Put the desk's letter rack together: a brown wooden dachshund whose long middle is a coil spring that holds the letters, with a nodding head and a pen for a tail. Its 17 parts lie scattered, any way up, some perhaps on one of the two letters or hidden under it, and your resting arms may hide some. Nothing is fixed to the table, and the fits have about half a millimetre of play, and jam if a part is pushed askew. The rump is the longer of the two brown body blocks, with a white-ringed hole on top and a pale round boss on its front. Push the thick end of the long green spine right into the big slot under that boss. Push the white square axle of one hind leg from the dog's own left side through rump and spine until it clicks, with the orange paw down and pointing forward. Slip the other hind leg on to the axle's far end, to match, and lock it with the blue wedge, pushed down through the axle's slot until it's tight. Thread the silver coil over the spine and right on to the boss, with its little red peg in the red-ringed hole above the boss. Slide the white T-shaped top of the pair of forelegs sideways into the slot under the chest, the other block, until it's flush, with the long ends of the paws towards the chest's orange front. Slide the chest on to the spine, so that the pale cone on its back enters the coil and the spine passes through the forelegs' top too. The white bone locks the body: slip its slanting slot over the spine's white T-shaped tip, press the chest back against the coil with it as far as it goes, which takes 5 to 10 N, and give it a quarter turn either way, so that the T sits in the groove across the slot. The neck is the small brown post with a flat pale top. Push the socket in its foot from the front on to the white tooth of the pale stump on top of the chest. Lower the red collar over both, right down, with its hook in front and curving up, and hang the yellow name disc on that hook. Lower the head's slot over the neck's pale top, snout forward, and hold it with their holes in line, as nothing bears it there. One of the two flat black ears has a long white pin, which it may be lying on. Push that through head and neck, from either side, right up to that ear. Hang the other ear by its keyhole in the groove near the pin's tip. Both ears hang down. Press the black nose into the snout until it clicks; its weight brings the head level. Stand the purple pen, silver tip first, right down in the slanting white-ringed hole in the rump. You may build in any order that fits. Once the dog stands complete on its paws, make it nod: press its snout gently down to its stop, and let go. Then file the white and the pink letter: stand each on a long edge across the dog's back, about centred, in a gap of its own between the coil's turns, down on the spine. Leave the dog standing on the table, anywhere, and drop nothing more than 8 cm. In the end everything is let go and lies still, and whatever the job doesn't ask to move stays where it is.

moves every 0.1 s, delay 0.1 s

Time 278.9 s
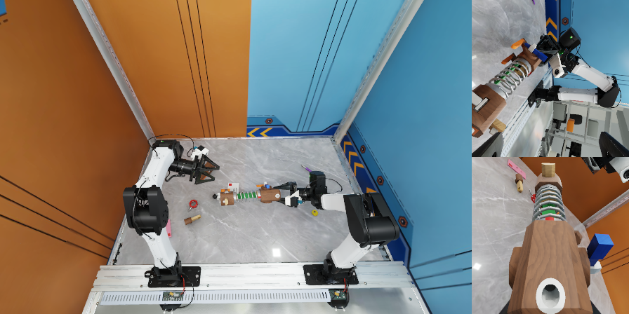C552 R540698354403520512494430571052 L479661358595531494531405496085

R491512472496486508490 L500499495496500500500
R493507477496490509490 L500499495496500500500
R494500479495491510490 L500499495496500500500
R494495480495492511490 L500499495496500500500
R494490482494491511490 L500499495496500500500
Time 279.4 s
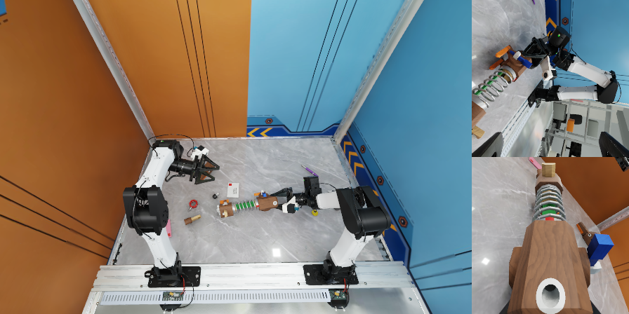C552 R538707350403524507487429569052 L479661358595531494531405496085

R495489482493491511490 L500499495496500500500
R495489482492491511490 L500499495496500500500
R495489482492491511490 L500499495496500500500
R495489482492491511490 L500499495496500500500
R495489482492491510490 L500499495496500500500
